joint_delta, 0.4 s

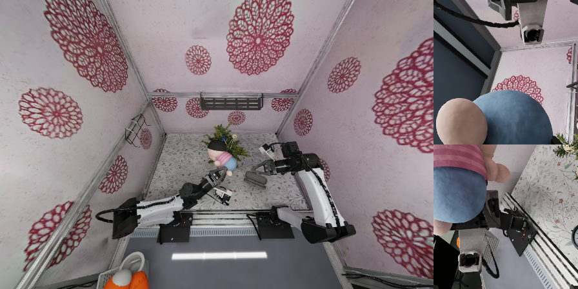R joints 5 66 82 -88 -69 -6, 150 -131 359, 3 94 -35, 43 -33 -84, 88. L joints -65 58 25 60 -7 108, 148 13 374, 47 -75 46, 47 -23 -85, 57. Camera -132 61 892, 64 -1 -77, -1 -100 1

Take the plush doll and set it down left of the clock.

R500500501493499497501 L512369590092380525489
